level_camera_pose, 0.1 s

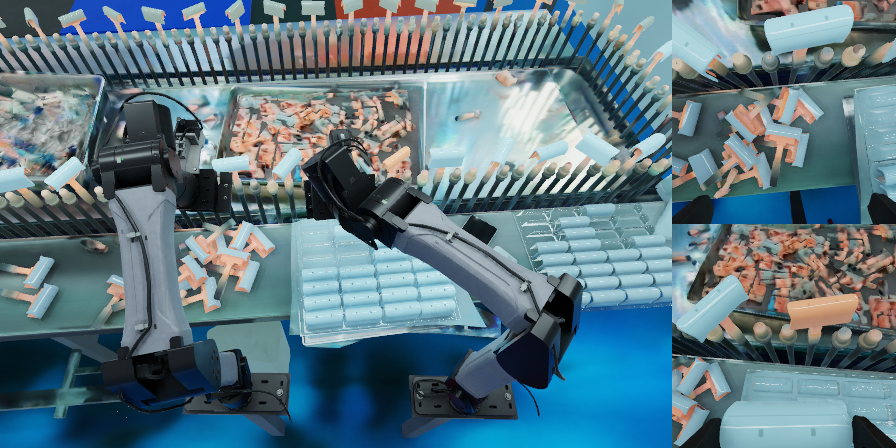R -2 612 457, -18 65 74, 98 7 17, 77. L -239 592 424, 2 89 46, 100 -2 -2, 92. Camera 907, 0 85 53, 100 0 0
R500653364482565574598507517077 L440648356502589546600498498092

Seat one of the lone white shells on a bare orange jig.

R504645372479570568596501529070
